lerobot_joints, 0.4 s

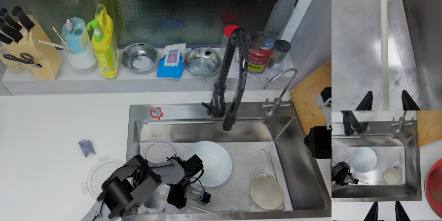R joints -13 76 97 -84 -7 -12, 271 -352 305, 47 2 -88, 1 -100 -1, 25. L joints -51 157 103 -39 13 56, 248 -56 -178, -22 -10 -97, -94 30 18, 41. Camera -1 0 858, 54 0 -84, 0 -100 0
{"right_j1.pos": -12.7, "right_j2.pos": 76.0, "right_j3.pos": 96.6, "right_j4.pos": -83.8, "right_j5.pos": -6.6, "right_j6.pos": -12.1, "right_grip.pos": 27, "left_j1.pos": -50.7, "left_j2.pos": 157.5, "left_j3.pos": 103.2, "left_j4.pos": -39.5, "left_j5.pos": 13.5, "left_j6.pos": 56.1, "left_grip.pos": 43}

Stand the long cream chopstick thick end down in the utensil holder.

{"right_j1.pos": -12.7, "right_j2.pos": 76.0, "right_j3.pos": 96.6, "right_j4.pos": -83.8, "right_j5.pos": -6.6, "right_j6.pos": -12.1, "right_grip.pos": 27, "left_j1.pos": -51.1, "left_j2.pos": 159.3, "left_j3.pos": 103.3, "left_j4.pos": -36.6, "left_j5.pos": 13.1, "left_j6.pos": 54.5, "left_grip.pos": 44}
